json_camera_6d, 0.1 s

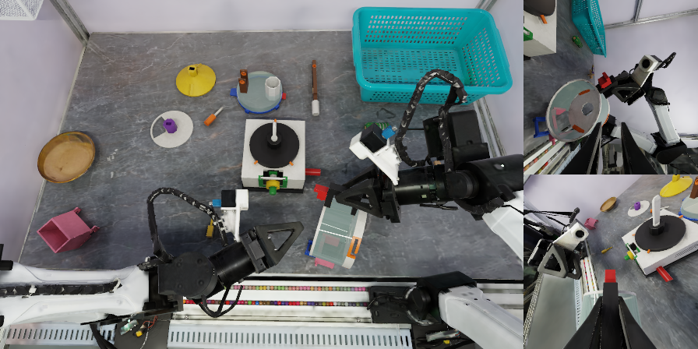R 147 35 540, -84 14 52, 36 -57 74, 18. L 54 95 518, 88 -43 20, 7 -30 -95, 26. Camera 693, -3 -38 -92
{"right": {"position": [0.147, 0.035, 0.540], "rotation": [-0.399, -0.811, -0.427, 0.358, -0.567, 0.742], "gripper": 0.018}, "left": {"position": [0.054, 0.095, 0.518], "rotation": [-0.474, -0.849, 0.233, 0.071, -0.300, -0.951], "gripper": 0.026}}

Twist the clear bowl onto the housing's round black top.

{"right": {"position": [0.127, 0.036, 0.520], "rotation": [-0.293, -0.813, -0.504, 0.203, -0.568, 0.798], "gripper": 0.000}, "left": {"position": [0.054, 0.095, 0.518], "rotation": [-0.474, -0.849, 0.233, 0.071, -0.300, -0.951], "gripper": 0.026}}
